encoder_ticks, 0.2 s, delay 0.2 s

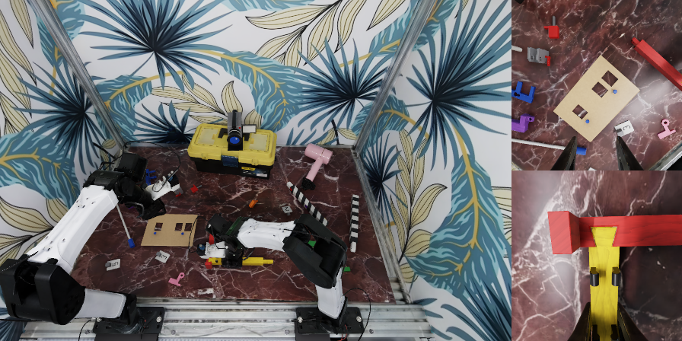R joints 57 109 66 -38 -6 -32, 180 14 19, -2 19 -98, 100 -1 -3, 20. L joints -7 81 73 -65 10 41, 295 238 182, 25 -20 -95, -76 -65 -6, 36. Camera -109 -63 898, 62 -1 -79, 0 -100 2
2701,3287,2804,1613,1979,1687,20,1965,2971,2881,1308,2156,2509,36

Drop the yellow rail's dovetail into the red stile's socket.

2694,3304,2830,1600,1994,1679,7,1965,2971,2881,1308,2156,2509,36
